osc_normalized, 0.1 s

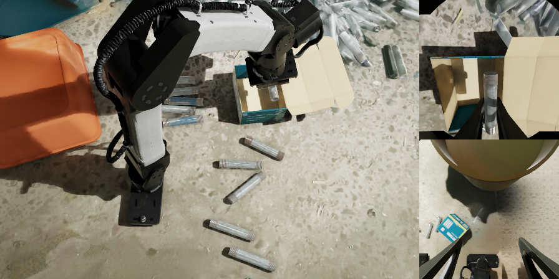R 277 -273 307, 44 0 -90, 1 -100 0, 94. L 279 462 85, 17 24 -96, 97 13 20, 20. Camera 145 1 750, -1 42 -91, 100 3 0

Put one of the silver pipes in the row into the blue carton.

[0.000, 0.000, 0.000, 0.000, 0.000, 0.000, -1.00, 0.001, 0.006, -0.032, 0.000, 0.000, 0.000, 0.82]
